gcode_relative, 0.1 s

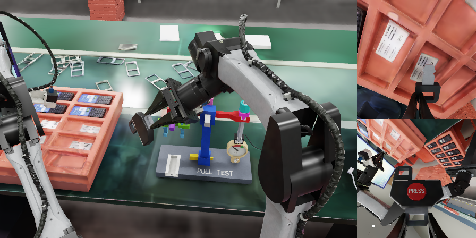R 261 67 282, -14 80 -59, -73 -49 -49, 30. L 378 474 131, 8 0 -100, -87 -50 -7, 6. Camera -262 -45 730, 76 8 -64, 10 -99 0

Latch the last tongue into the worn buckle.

T1 G91 G1 X0.0 Y0.0 Z0.0 A0.0 B0.0 C0.0 S0.0
T2 G91 G1 X-2.7 Y-6.7 Z10.5 A-1.5 B-2.7 C2.4 S0.0
